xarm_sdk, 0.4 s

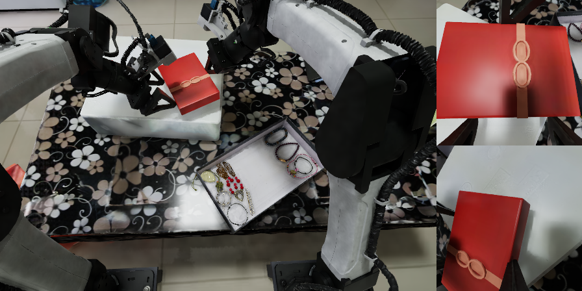R 471 1 165, 20 59 -78, 59 -71 -38, 0. L 417 108 147, 27 -65 -71, -91 -42 3, 77. Camera 52 0 566, 46 -3 -89, -4 -100 2
right.set_servo_cartesian([471.2, 1.4, 165.0, -154.0, -29.4, 26.1])
right.set_gripper_position(0)
left.set_servo_cartesian([416.6, 108.3, 146.8, 177.3, -44.9, -63.5])
left.set_gripper_position(696)

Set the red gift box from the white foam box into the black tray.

right.set_servo_cartesian([450.2, 21.4, 187.5, -151.1, -31.0, 27.0])
left.set_servo_cartesian([419.3, 95.1, 173.0, 182.7, -49.3, -70.0])
left.set_gripper_position(687)
